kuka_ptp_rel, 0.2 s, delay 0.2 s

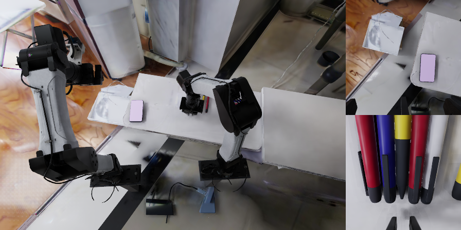R joints 24 102 60 -49 0 39, 269 -114 20, -1 0 -100, -26 -96 1, 15. L joints 12 77 97 -83 7 11, 280 269 304, 47 -2 -88, -1 -100 2, 95. Camera -159 -13 841, 46 -1 -89, -5 -100 -1

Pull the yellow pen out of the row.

R: PTP_REL {A1 -0.49, A2 0.75, A3 0.68, A4 0.10, A5 0.01, A6 -0.58}
R: GRIP(10.7)
L: GRIP(94.6)
